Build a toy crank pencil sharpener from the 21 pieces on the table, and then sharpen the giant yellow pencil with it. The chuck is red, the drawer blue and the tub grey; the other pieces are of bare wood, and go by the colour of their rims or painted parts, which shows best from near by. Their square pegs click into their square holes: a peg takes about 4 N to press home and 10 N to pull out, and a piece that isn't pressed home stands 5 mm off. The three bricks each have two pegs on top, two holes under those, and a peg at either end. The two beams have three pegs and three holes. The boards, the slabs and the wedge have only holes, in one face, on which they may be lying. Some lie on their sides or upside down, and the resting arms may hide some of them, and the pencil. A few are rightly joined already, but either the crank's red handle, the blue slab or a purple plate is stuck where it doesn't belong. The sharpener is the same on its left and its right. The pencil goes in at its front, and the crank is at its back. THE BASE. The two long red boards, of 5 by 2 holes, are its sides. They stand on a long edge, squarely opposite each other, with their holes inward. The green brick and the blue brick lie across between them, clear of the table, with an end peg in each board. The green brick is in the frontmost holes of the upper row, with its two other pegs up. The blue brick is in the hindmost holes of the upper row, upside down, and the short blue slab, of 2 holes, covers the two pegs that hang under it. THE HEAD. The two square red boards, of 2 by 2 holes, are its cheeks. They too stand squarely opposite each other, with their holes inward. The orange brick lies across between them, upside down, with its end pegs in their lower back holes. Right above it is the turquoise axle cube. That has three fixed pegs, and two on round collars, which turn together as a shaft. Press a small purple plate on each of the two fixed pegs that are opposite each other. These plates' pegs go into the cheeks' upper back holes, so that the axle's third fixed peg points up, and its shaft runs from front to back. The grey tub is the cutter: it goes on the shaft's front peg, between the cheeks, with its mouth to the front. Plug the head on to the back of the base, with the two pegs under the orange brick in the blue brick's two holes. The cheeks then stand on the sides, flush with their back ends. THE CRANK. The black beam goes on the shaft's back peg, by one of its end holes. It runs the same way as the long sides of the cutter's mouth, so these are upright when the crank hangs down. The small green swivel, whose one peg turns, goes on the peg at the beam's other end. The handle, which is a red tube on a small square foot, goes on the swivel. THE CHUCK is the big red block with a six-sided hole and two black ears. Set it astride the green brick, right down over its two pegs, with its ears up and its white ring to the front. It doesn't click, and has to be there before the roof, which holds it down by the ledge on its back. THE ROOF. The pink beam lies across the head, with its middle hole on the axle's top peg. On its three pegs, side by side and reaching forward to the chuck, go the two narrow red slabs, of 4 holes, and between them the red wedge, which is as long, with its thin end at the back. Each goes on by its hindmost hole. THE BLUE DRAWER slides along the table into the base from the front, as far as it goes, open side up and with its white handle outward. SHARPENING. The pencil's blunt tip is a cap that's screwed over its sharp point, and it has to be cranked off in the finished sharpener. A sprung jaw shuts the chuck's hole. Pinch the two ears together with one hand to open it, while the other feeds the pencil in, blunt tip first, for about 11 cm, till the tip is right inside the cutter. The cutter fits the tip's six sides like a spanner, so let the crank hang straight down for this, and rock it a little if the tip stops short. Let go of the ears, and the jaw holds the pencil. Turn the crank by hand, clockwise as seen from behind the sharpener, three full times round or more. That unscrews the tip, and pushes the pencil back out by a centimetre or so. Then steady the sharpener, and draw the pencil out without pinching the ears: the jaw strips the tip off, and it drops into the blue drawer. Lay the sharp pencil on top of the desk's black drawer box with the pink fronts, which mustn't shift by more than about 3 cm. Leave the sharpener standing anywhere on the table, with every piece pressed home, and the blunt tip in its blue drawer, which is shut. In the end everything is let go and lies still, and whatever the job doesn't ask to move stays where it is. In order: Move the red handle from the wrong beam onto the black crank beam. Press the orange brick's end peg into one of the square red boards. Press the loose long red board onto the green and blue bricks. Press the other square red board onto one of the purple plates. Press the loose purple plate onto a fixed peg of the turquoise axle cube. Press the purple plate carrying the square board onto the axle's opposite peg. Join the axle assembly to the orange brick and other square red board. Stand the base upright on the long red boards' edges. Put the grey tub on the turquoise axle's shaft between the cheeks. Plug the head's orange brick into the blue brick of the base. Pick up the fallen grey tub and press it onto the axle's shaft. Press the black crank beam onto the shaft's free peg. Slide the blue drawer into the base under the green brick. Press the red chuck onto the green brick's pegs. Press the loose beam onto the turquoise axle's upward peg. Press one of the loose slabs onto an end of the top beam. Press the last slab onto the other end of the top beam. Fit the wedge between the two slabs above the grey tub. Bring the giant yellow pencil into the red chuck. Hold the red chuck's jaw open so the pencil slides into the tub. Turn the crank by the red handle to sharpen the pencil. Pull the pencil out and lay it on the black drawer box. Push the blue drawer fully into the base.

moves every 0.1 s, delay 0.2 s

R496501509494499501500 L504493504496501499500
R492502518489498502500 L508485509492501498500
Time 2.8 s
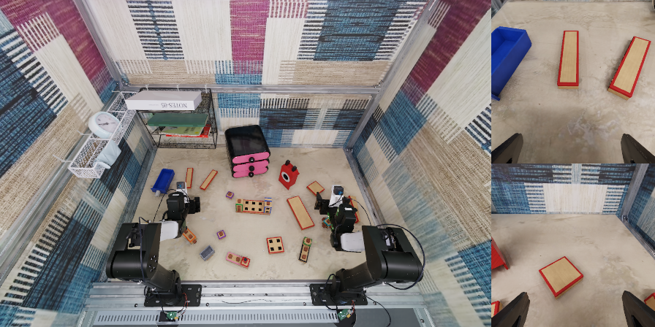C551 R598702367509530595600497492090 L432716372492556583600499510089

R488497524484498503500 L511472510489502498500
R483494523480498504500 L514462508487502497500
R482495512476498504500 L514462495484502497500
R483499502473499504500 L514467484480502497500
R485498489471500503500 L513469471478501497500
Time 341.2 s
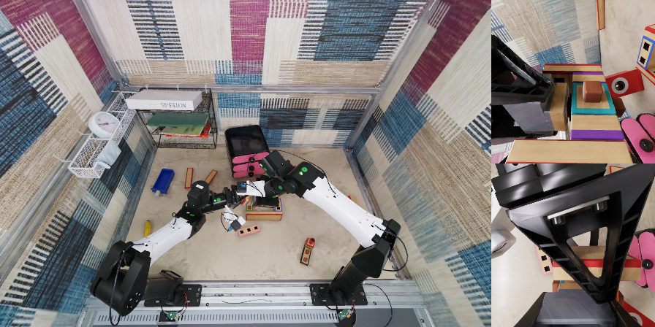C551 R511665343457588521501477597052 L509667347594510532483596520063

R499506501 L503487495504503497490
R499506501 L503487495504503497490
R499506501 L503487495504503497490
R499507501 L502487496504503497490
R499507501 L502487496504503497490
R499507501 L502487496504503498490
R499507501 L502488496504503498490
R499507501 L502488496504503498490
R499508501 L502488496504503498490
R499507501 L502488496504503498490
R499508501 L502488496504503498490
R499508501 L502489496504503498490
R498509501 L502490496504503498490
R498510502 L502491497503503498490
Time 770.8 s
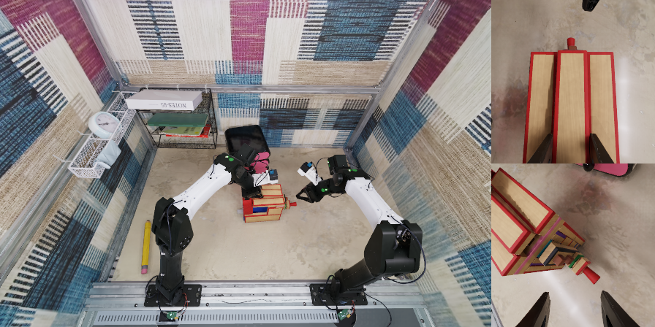C551 R561687360441578520566532568050 L520683359555583503510498401031

L502500501
L504501502
L505501502
L505501502
L506502503
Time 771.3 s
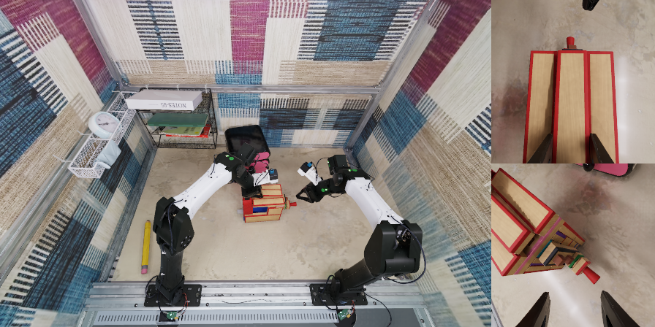C551 R561687360441578520566532568050 L520683359554584502510496401031

L507502503
L508502504
L509503504
L507504503
L506505503
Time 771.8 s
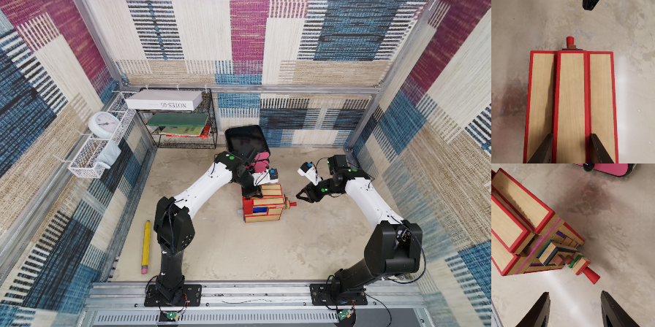C551 R561687360441578520566532568050 L520683359554584502510496401031

L504506502
L503507501
L502506501
L500503500
L500502500
L500502500
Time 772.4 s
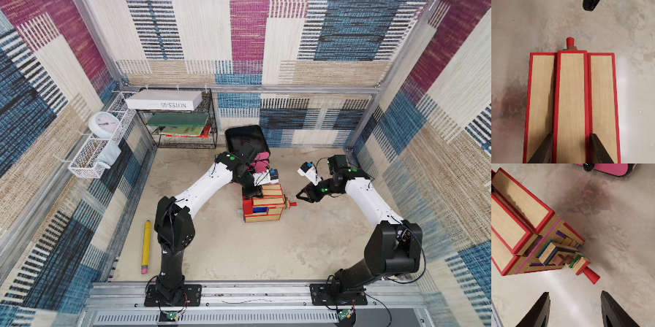C551 R561687360441578520566532568050 L521684359555584502510496401031

L500502500
L500502500
L500502500
L500502500
L500502500
L500502500
L500502500
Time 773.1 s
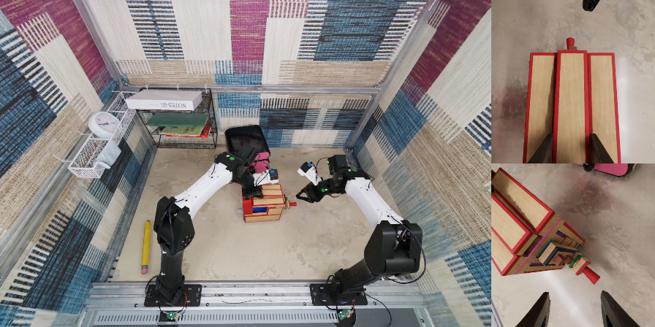C551 R561687360441578520566532568050 L521684359555584502509496400031

L500502500
L500502500
L500502500
L500502500
L499505500500500502490
L499507500
L498510500500499504490
L497512500499499505490
L496514500499498506490
L496517499499498507490
L496516499498498507490
L496516499498498506490
L496515500498498505490
L496515499498499505490
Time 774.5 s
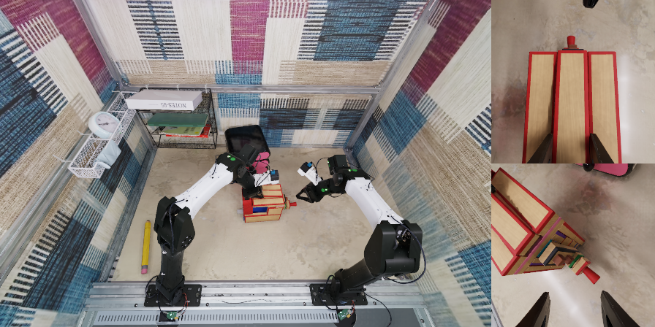C551 R561687360441578520566532568050 L521684359553585503510498400031

L497512500498499504490
L498509500499499503490
L499506500
L500503500500499501490
L500503500
L500503500
L500503500
L500503500
L500503500
L500503500
L500503500
L500503500
L500503500
L500503500
L500503500
L500503500
L500503500
L500503500500500501523
L500503500500500501523
L500503500500500501521
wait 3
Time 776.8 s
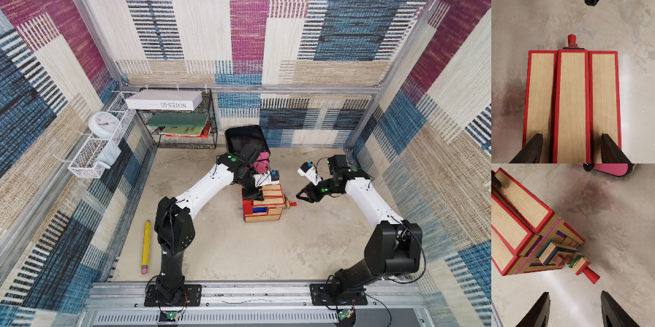C551 R561687360441578520566532568050 L521685359552585504511498401052

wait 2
L496492501
L491484501
L481466501500501500495
L472448501501501499495
R493495502488512498460 L455439503500495495500
R485491505477523496460 L443439503499490491500
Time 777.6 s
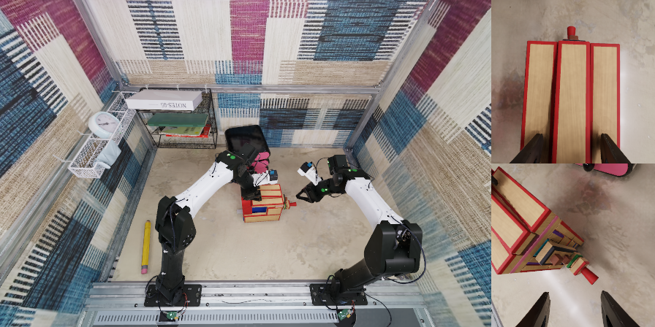C551 R561687360441578520566532568050 L517683359549587501512495401050

R476484507467538493475 L435458496495482489500
R473485506460550490500 L430467491494475488500
R475488500458560488500 L435473480495470490500
R479490496459567485500 L442475476497466493500
R484491492465569485500 L448480469498464497500
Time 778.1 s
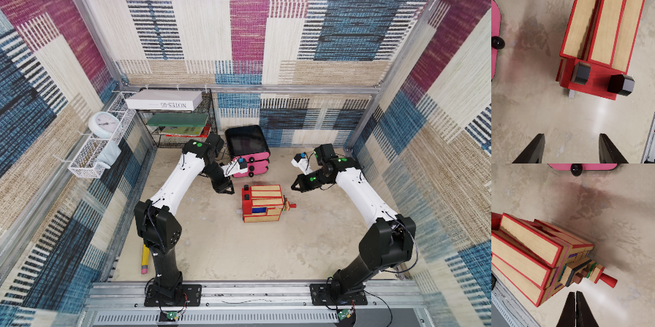C551 R551680363449585515583544535003 L486678360545589500537482409048

R487492491471569485500 L448485466498462500500
R494497490478562486500 L448491462498460503500
R498501492483554487500 L448496461498459506500
R504510495489542489500 L451503458498458507500
R506515498493531490500 L453508458498458508500
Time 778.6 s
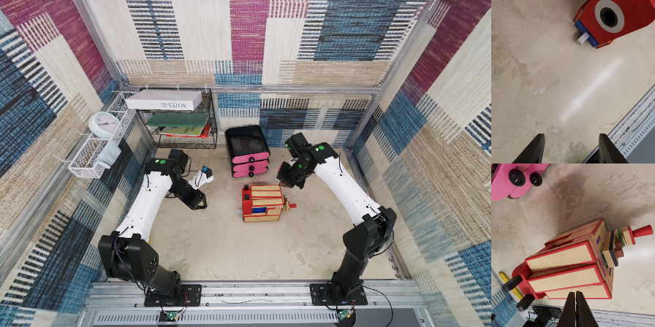C551 R539672360466593512586536463003 L460680345538593505573474437048

R508519500496520492500 L453515460501457507500
R508521501497512493500 L453520464503457507500
R507518503499506494500 L452525478509461506500
R504509505501503495500 L452526493515467507500
R503504506503502496500 L450522512522477508500
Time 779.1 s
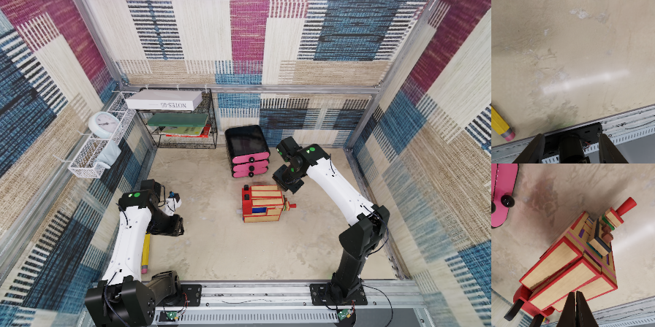C551 R539676357477597511568524431003 L435692318520598505598481495048

R503503505503501496500 L446517526528485509500
R503503505502501496500 L440511533533493514500
R503504504502501496500 L435508535535499517500
R503504504502501496500 L436504533534503521500
R504504504502501496500 L436500531533505524500
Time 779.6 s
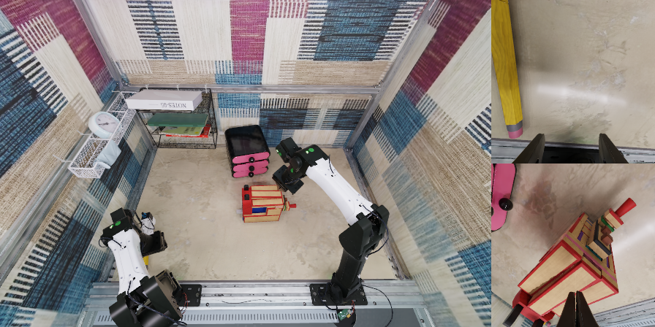C551 R539677357478597511567524430003 L417708310511598518594484530048

R503504503502500496500 L447498532528507523500
R504504503502500496500 L455496534523508521500
R504504503502500496500 L465493537520508518500
R504503503502500496500 L471491537518507516500
R504503503502500496500 L477486534516505514500
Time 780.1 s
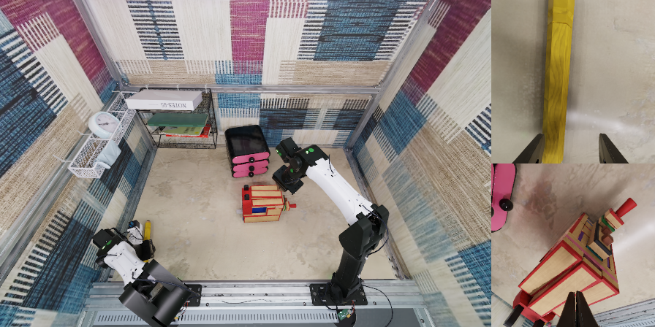C551 R539677357477597511567524430003 L402718312499594535595490530048

R504502503502501496500 L479480531515504512500
R504502503502501496500 L481477528514504511500
R504502503502500496500 L482477525514503510500
R504502503502500496500 L484477524513503509500
R504502503502500496500 L484477524513503509500
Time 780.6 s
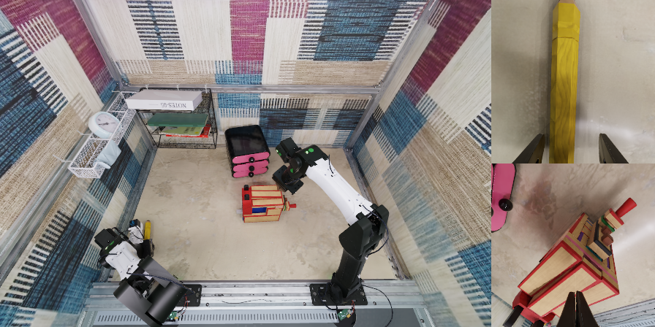C551 R539677357478597511567524429003 L400721315496592538596493527048

R504502503502500496500 L485477524513503509500
R504502503502500496500 L485477524513503509500
R504502503502500496500 L485477524513503509500
R504502503502500496500 L485477524513503509500
R504502503502500496500 L485477524513503509500
R503502503501500496500 L485477524513503509500
R502502502 L485478522512502508500
R501502501 L487481518510502507500
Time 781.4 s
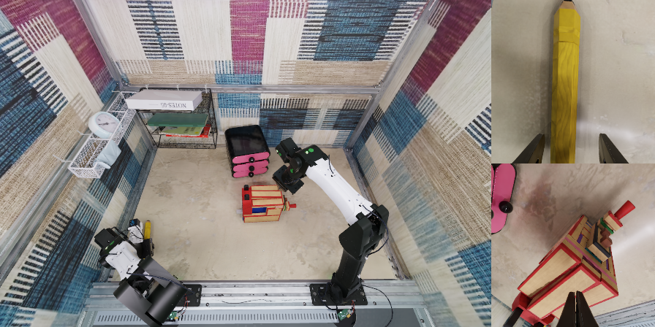C551 R540677358479597512567523429003 L400720316495592540596494527048

L490486512507501505500
L493491508504501504500
L494492506503500503500
L494492506503500503500
L494492505503500503500
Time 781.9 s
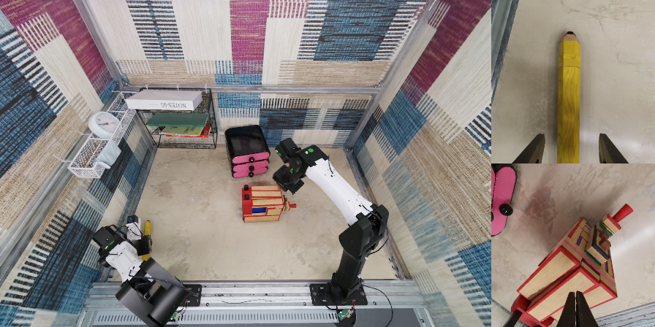C551 R540677358481597513567523430003 L398717319492588546597495525048

L494492505503500503500
L494493505503500503500
L494493505503500503500
L494493505503500503500
L494493505503500503500
L494493505503500503500
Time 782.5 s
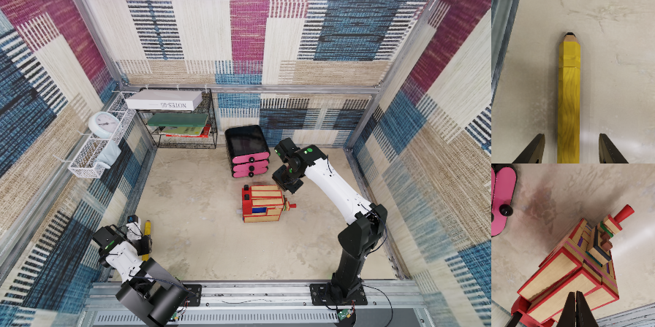C551 R540678359481597513567523430003 L398717319492588546597496524048

L494494505502500502500
L496495504
L497496503
hold
hold
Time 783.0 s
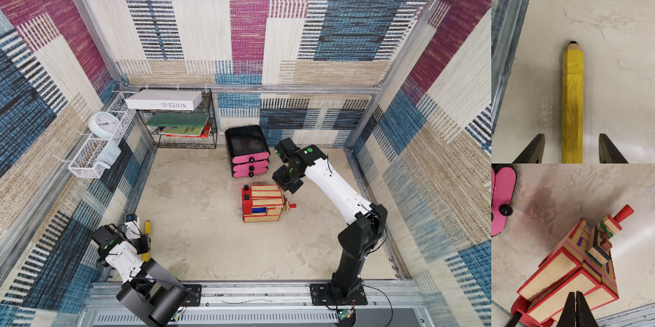C551 R540678358481597513568522430003 L396715321490587548597497524048

hold
R500505499
R500509498
R501516497
R501520498
R500515500 L501502499
R499506502504501503500
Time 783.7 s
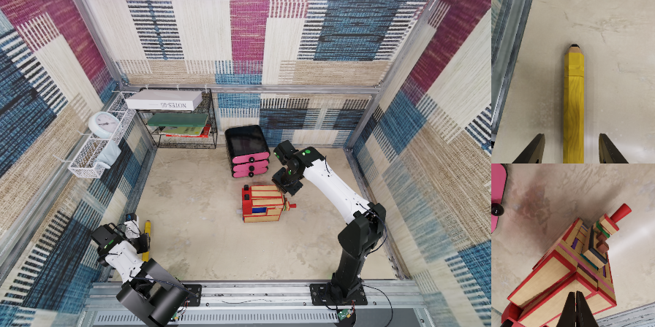C551 R540682357483598510568519429003 L396715321490587549597498524048

R498506503504501503500
R499509503503501502500
R501516499499501499500
R504522496496501497500
R507529493493501494500
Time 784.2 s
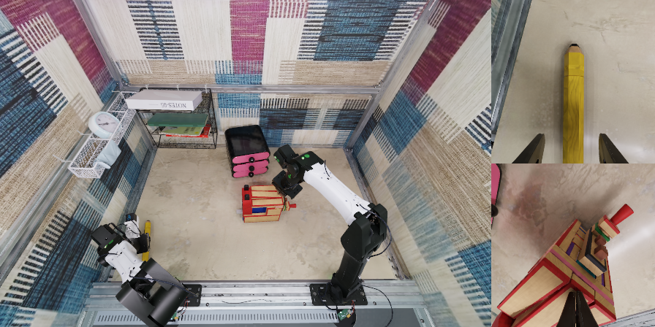C551 R540685357482598511568521430003 L396715321490587549597497524048

R510536490490501492500
R512544487487501490500
R514551484484501488500
R509549487485500490500
R505547489487500492500
R508549482484500490500
R512550475481500489500
R518549484484501487500
R524548493488503485500
R517528496492502489500
R510509497495501493500
R505497498497501496500
R501483501500501500500
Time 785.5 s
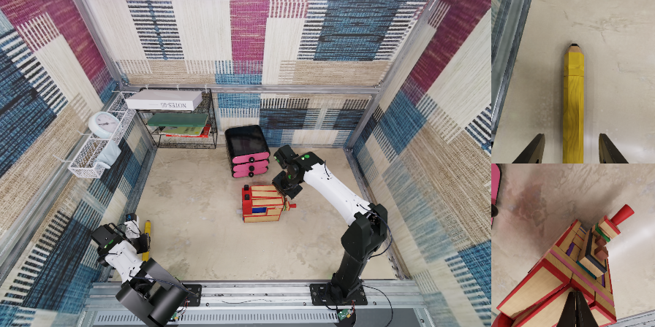C551 R540685357482598511568520430003 L396715321490587549597497524048

R500477502503501502500
R497473502504500504500
R499483499502501503500
R500491497
R501496496
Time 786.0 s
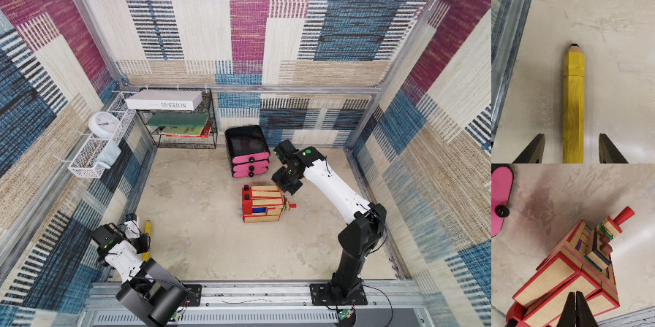C551 R540679359482597513568522430003 L396715321490587549597497524048

R501497496
R500496497
R500496497
R500496497
R500496497
R500496498
R500496498
R500496498
R500496497
R500496498
R500496498 L499507503501500501500
R500496498 L499513507
R500496497 L497518511
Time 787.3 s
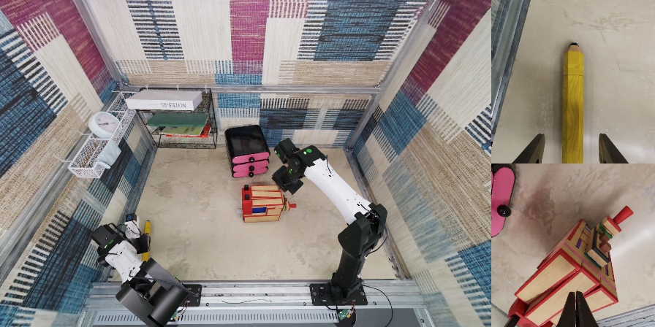C551 R540678358482597513568522430003 L396715321491587548597497524048

R500496498 L492516515502500504500
R500496498 L488513516503499505500
R500496498 L486511515503498506500
R500496498 L485507512502498506500
R500496498 L486504510502498506500
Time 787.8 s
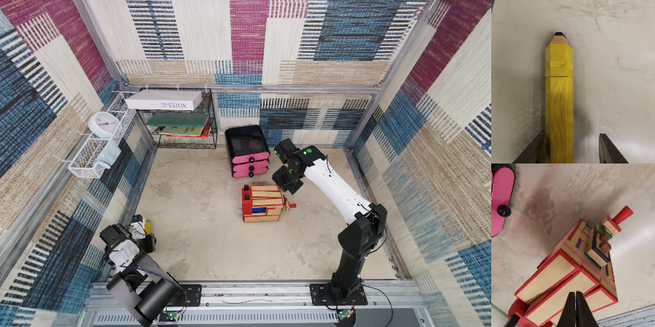C551 R540678358482598513568522430003 L399724323495588548597493522048

R500497498 L487501507502498506500
R500496498 L490500504501498505500
R501497498 L492500502500498504500
R501497499 L493500501499498504500
R501498499 L493500500499498503500
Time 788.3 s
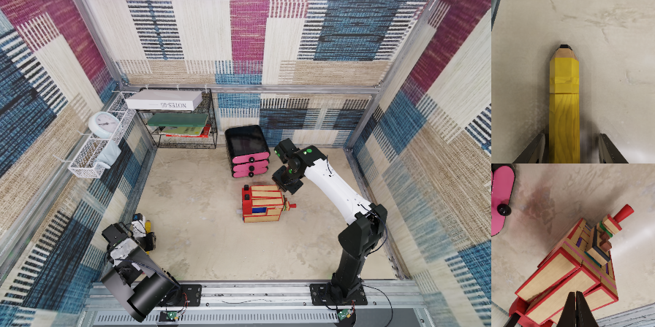C551 R540678358481597513568522430003 L397725326493586550597495522048

R501498499 L493500500499498503500
R501498499 L493500500499498503500
R501498499 L493500500499498503500
R501498499 L493500500499498503500
R501498499 L493500500499498503500
R501498499 L493500500499498503500
L494500500499499503500
L496500500
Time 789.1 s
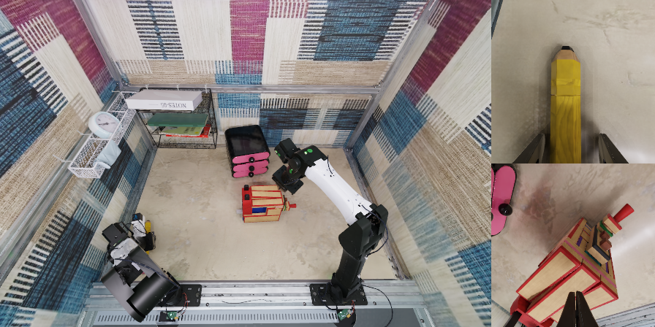C551 R540678358481597513567523430003 L396725327492586550597496523048

L498500500
R500502500
R500502500
hold
L499500500500500500460
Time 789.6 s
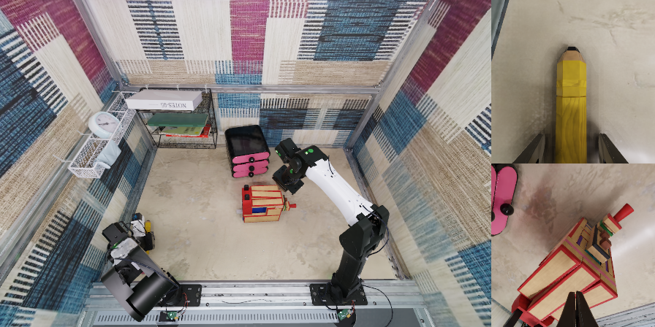C551 R540677358480597514567523430003 L395725327490586549597498524048

L499500500500500500460
L500500500500500500471
L500500500500500500476
L500500500500500500476
L500500500500500500476
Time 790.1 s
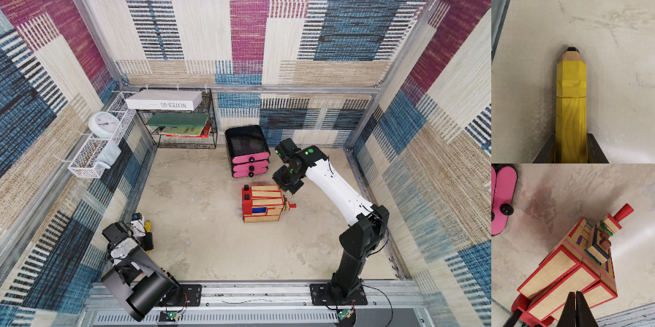C551 R540677358481597514567523430003 L395725327489586549597498524025

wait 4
L500489500
L499479500
L508469507502504497490
L514461516504508495490
L533460527504514490490
L551462534502517483490
L563464530494515482490
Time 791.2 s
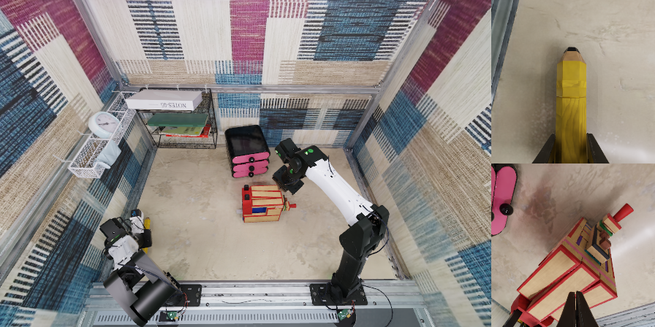C551 R540677358481597514567523430003 L397719329493587550598497520025

L566465522486509482490
L563467508479503488490
L558469496475498493490
L549471492475495501490
L542471494475494506490
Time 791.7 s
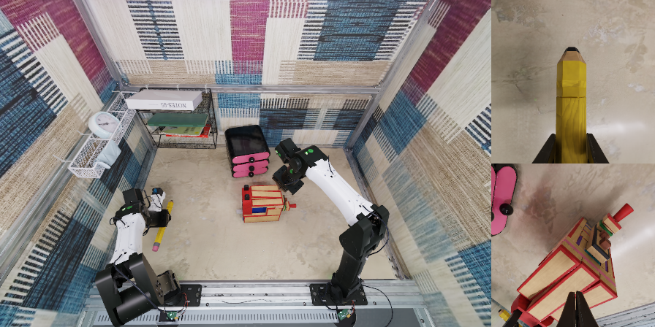C551 R540677358481597514567523430003 L422705342516590540599483499025

L509490515486493508490
L478507534497491508490
L447524540506491506490
L435526546514495506490
L431524545519499507490
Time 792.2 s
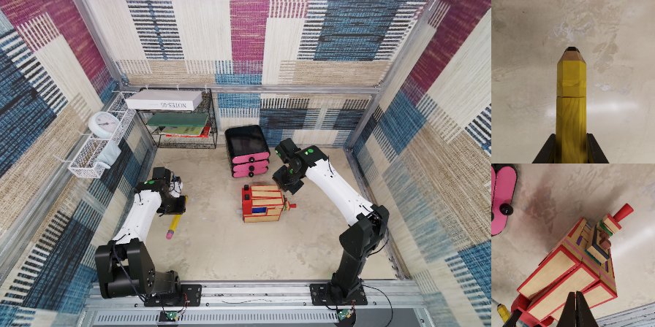C551 R540677358481597514567523430003 L432702348511597521599488503025

L432524540520503508490
L445521532518505508490
L454516527517506507490
L471513522514507506490
L480512518512506504490
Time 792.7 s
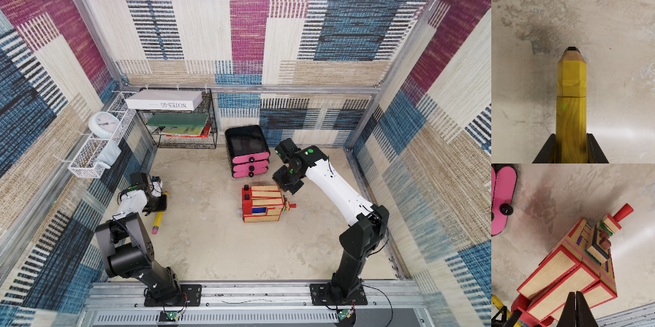C551 R540677358481597514567523430003 L406715360502594535599494510025

L490511514509505503490
L495510510507504502490
L496504509505504501490
L497499508505503501490
L497496507504503500490
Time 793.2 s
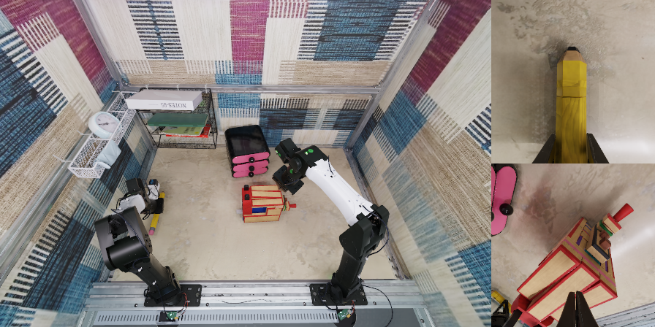C551 R540677358481597514567523430003 L401722363499591542600498507025

L498495506504502500490
L498496505503502500490
L498496504503502500490
L498496504503502500490
L499496504503502499490
L499496504503502499490
L499496504503502499490
L498496503503502500490
L498496503502502500490
L498497503
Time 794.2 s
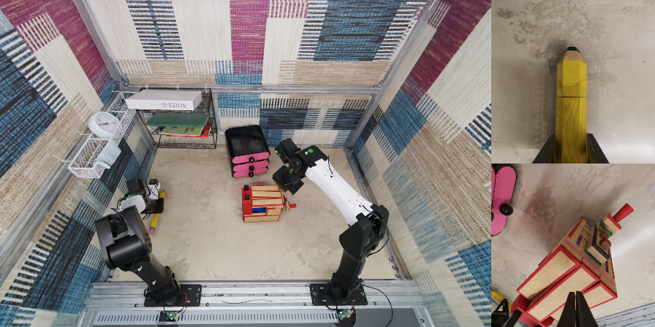C551 R540677358481597513567523430003 L401722364499590544600498506025

L499497503
L499497503
L499497503
L499497503
L499497503
L499497503
L498497502
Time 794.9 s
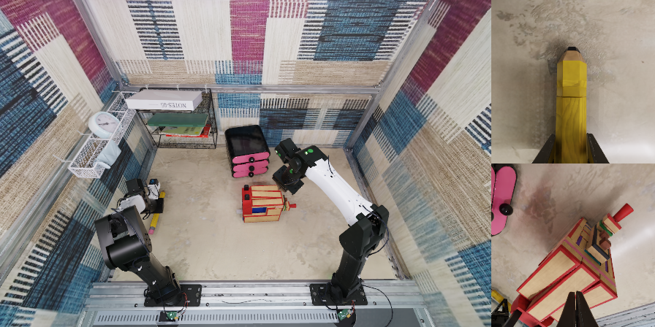C551 R540677358481597513567523430003 L401722364500590544600498505025

L498497502
L498497502
L499497502
L499497503
L499500503
L498502503
L498504503501499500490
L498505502
L498505502
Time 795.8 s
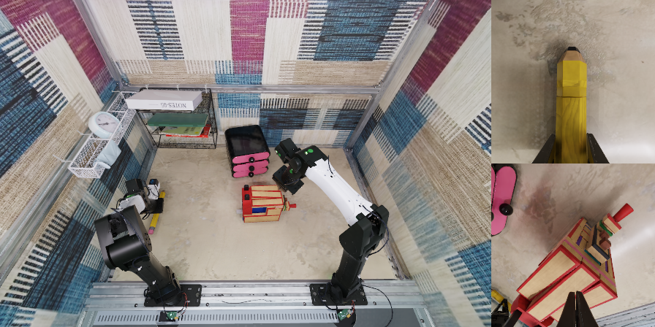C551 R540677358481597513567523430003 L400723364500590545600498504025

L499507501
L500507500
L500506498
L501505497
L502504497
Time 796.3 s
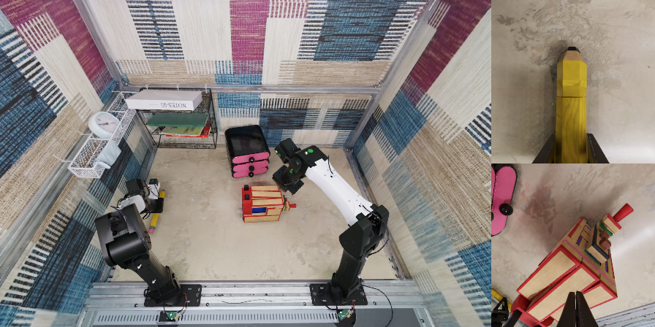C551 R540677358481597513567523430003 L400724366500589546600498504025

L502505496
L502505496
L502505496
L502505496
L502505496
L502504497
L501502498
hold
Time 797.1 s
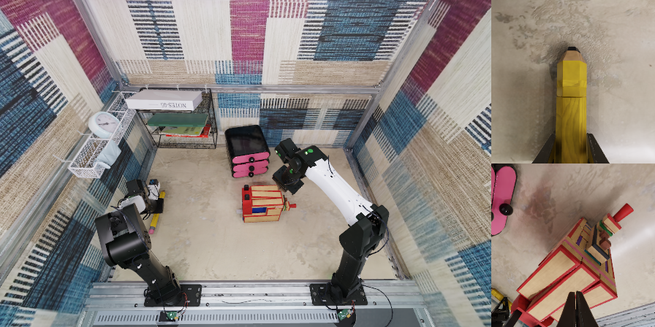C551 R540677358481597513567523430003 L400724365500589546600498504025

hold
L500501500501499500523
L500500500501499500523
L500500500500499500521
hold
hold
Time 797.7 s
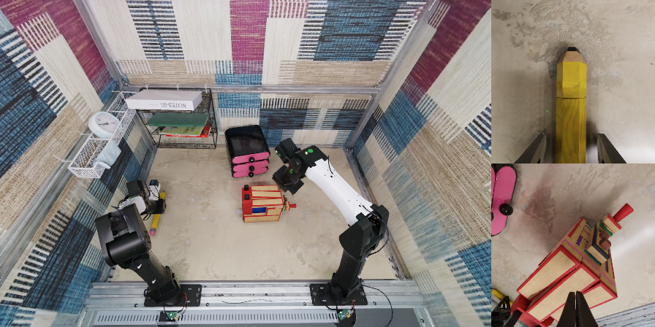C551 R540677358481597513567523430003 L400725365500589546600498504046

hold
hold
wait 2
L500490495
L499482491
L500464484500501500500
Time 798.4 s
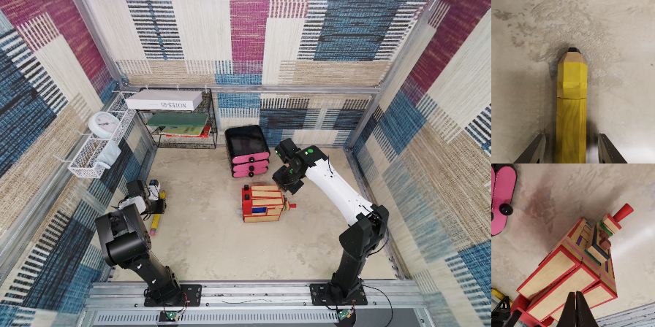C551 R540677358481597513567523430003 L400725365500589546600498505047

L500446480502502501500
L510430492509512505500
L523425504514522508500
L541432512517530508500
L554440516517535507500
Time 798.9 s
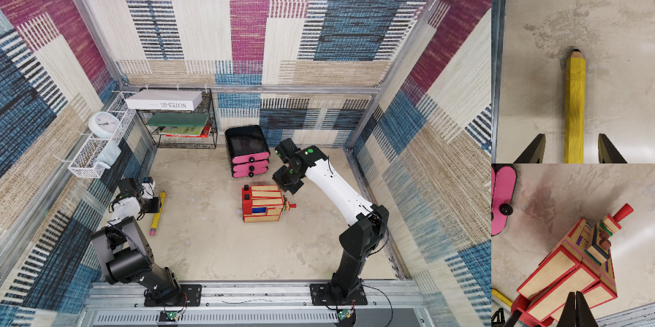C551 R540677358481597513567523430003 L400709361499587550600500503047

L564460494506525498500
L566474471496513490500
L559490445484499485500
L552502429475489481500
L538518417470481480500
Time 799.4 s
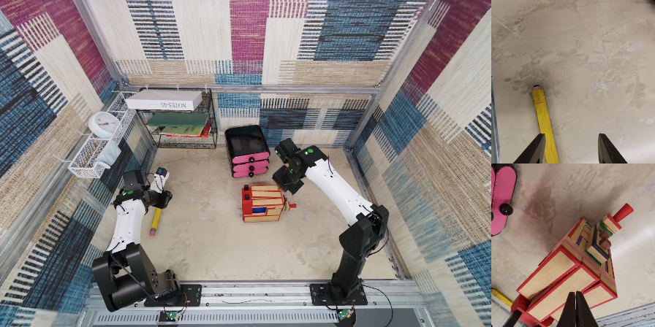C551 R540677358481597513567523430003 L420691361513580558597502475047

L527529411467476480500
L503536431480479483500
L483537454493482487500
L465534480509488494500
L460527499520497501500
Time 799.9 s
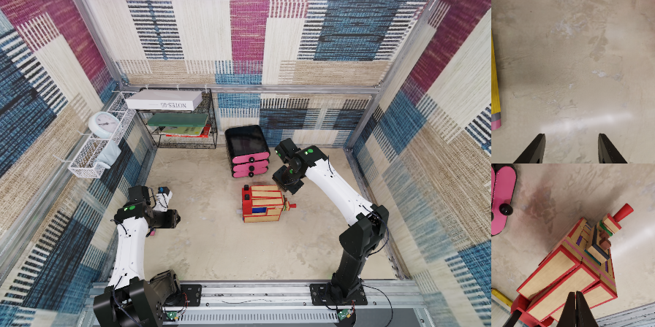C551 R540677358481597513567523430003 L428698334521590538597477500047

L454518508529503511500
L449513510533506518500
L452510507531507523500
L456507506528508525500
L468506511522509523500
